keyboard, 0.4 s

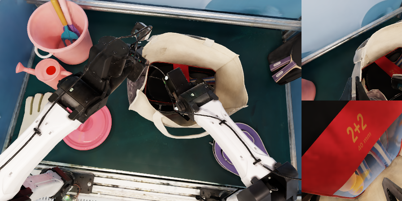R 172 687 186, 36 87 33, 56 -48 67, 97. L -30 504 281, 42 51 75, 80 18 -57, 8. Camera 803, 1 97 25, 100 -1 0

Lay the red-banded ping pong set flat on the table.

R> d1 f9 w2 i3 l2 x1 L> d1 x8
